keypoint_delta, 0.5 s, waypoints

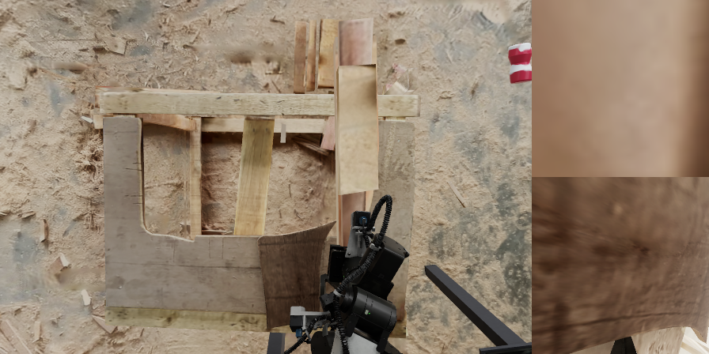R 68 897 -307, -35 77 53, -21 -61 76, 0. L 118 845 -224, 1 99 15, 100 0 -7, 57. Camera 1645, -8 99 -8, 100 8 0

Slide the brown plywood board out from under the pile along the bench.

R462502506500509482498512484 L501502499458500506541500501
